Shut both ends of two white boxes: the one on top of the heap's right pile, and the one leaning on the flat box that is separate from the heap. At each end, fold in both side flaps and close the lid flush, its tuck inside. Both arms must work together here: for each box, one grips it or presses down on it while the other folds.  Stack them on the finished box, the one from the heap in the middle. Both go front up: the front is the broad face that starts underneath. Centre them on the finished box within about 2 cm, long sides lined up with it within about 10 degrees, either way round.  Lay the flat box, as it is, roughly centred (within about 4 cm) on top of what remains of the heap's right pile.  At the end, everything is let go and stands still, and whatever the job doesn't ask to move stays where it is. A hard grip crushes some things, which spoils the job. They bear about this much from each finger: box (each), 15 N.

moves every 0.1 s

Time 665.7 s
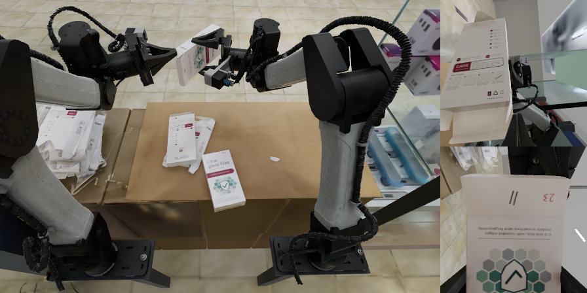C554 R481585385401502516498400502081 L473574372592496540499400491000

R504502502 L503514503496501500500
R505502502 L503513503496501500500
R504502502 L502512503497501500500
R504502502 L501511503497501500500
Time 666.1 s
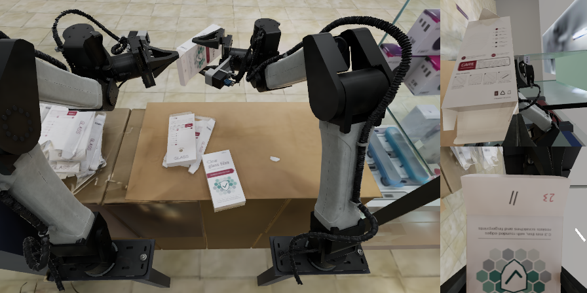C554 R482585385401502516498400502081 L474576372592496539499400493000

R503502501 L501509503
R503502501 L500507502
R503502501 L500506502
R501502500 L500506501
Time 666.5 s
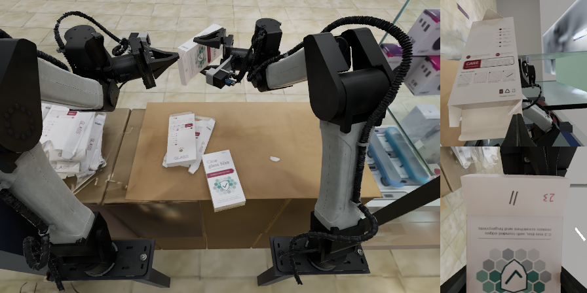C554 R483585386401502517498400502081 L474577372592497539499400494000

R500502500 L500505501
R499502500
R499502500
R499502500
R499502500
R499502500
R499502500
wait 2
R497502498
R495502497 L500500500
R494502496 L500501501
R494502496500499500500
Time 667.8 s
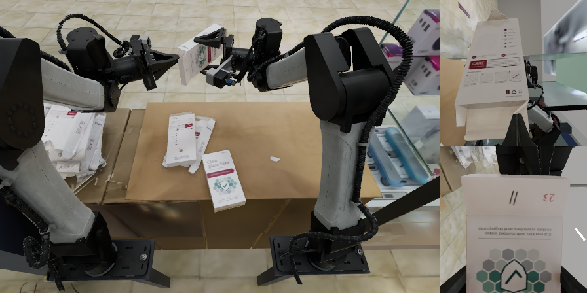C554 R483585386401502517499400502081 L474578373592497539499400496000

R493502496
R492502494500498500500
R492502495 L500498500
R493502495 L500498500
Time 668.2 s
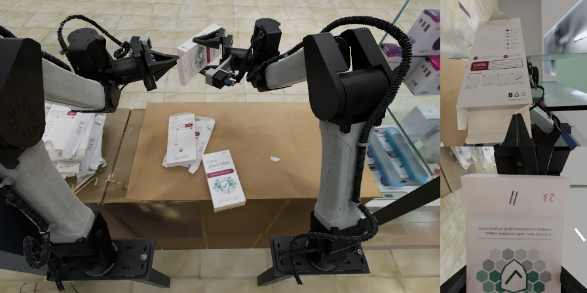C554 R482585385401502516499400502081 L474579373592498539499400496000

R494502496 L500498500
R495502497 L500498500
R495502497
R495502497 L500498500
R496502497 L500498500
